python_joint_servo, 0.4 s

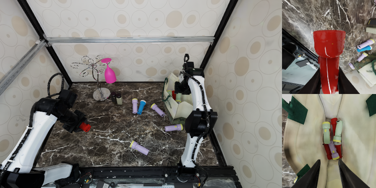R joints -4 116 124 -80 -4 2, 440 -324 221, 31 5 -95, -8 -99 -8, 46. L joints -12 72 81 -89 12 -70, 197 234 230, 11 -23 -97, 84 -50 21, 35. Camera -120 -59 878, 64 -2 -77, -1 -100 1
right.servo_j([-0.073, 2.017, 2.158, -1.401, -0.067, 0.031])
right.gripper.move(0.046)
left.servo_j([-0.208, 1.250, 1.407, -1.561, 0.207, -1.220])
left.gripper.move(0.035)

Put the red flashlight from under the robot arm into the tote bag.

right.servo_j([-0.060, 1.973, 2.232, -1.486, -0.013, 0.024])
right.gripper.move(0.045)
left.servo_j([-0.209, 1.245, 1.420, -1.589, 0.236, -1.207])
left.gripper.move(0.020)
